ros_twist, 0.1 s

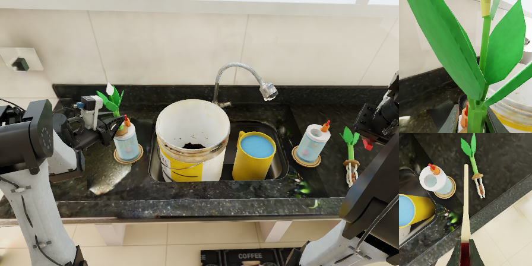R 286 -450 273, 38 -27 -89, -60 -80 -2, 10. L 460 215 184, 74 -67 -1, -67 -74 3, 30. Camera -120 6 702, 70 -6 -71, -4 -100 4

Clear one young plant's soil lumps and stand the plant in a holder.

right_twist: {linear: {x: 0.017, y: 0.132, z: -0.016}, angular: {x: 0.33, y: -0.17, z: -0.04}}
right_gripper: {position: 0.000}
left_twist: {linear: {x: -0.055, y: 0.051, z: 0.021}, angular: {x: 0.20, y: 0.21, z: 0.03}}
left_gripper: {position: 0.032}
